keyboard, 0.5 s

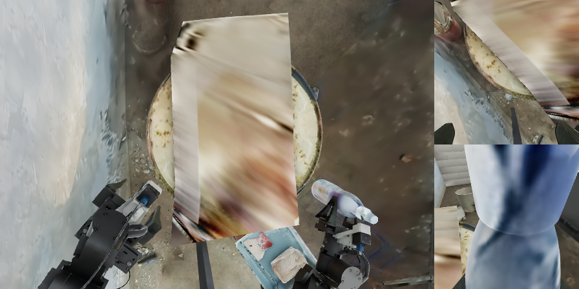R 431 768 -231, 33 15 93, 94 4 -34, 62. L -101 666 -172, 33 86 39, 74 2 -67, 92. Camera 1850, 10 99 -8, 99 -10 0

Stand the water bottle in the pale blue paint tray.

R> d24 f37 s41 q1 x41 L> d61 f19 s12 i9 e6 j3
